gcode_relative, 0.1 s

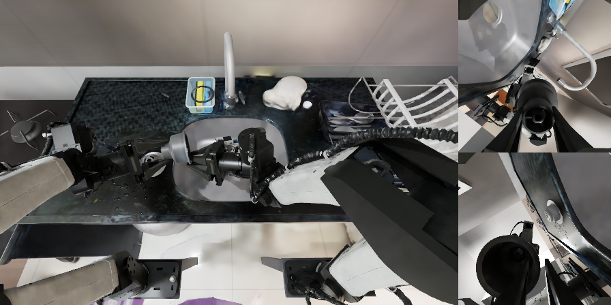R 269 107 112, 20 96 -21, -47 -9 -88, 25. L 278 164 144, 42 -88 -22, 65 12 75, 42. Camera 56 10 559, 46 -1 -89, -1 -100 1

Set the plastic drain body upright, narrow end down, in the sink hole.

T1 G91 G1 X0.0 Y0.0 Z0.0 A0.0 B0.0 C0.0 S17.1
T2 G91 G1 X-0.3 Y0.4 Z-0.7 A0.0 B0.4 C0.1 S38.0
